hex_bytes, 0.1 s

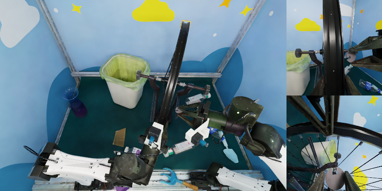R 157 439 273, -87 24 43, -16 -96 22, 32. L 81 450 229, 40 -14 90, 91 -3 -41, 30. Camera 870, 3 79 62, 100 -3 0

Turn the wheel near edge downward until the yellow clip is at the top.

800800800800800800B1F6E47FE7CF7D280A837B6B
